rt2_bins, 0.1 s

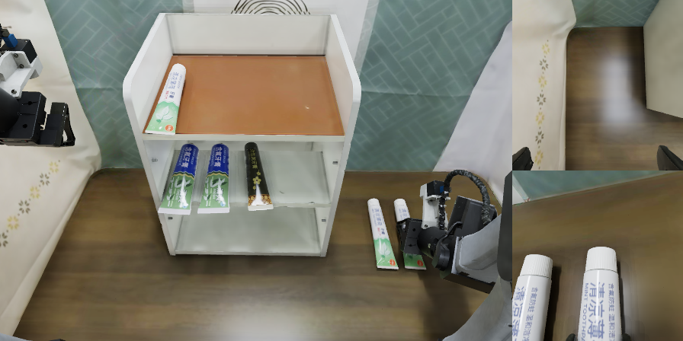R 348 -334 20, 80 12 -59, 1 -98 -19, 32. L 274 315 317, 50 2 -86, 0 -100 -2, 93. Camera -141 -17 660, 72 1 -70, 2 -100 0

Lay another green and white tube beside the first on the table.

0 128 128 128 128 128 128 255 128 128 128 128 128 128 0
